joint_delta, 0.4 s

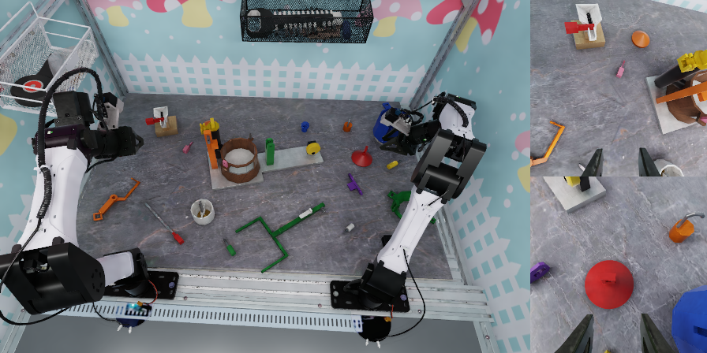R joints -26 134 118 -77 -43 -98, 452 -393 98, 27 63 -73, 94 -34 5, 36. L joints 15 63 66 -53 20 2, 297 325 236, 65 -18 -74, 1 -97 25, 27. Camera -198 -32 845, 56 2 -83, 5 -100 1

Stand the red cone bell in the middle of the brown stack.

R501512504474481496499 L503489534375443620501
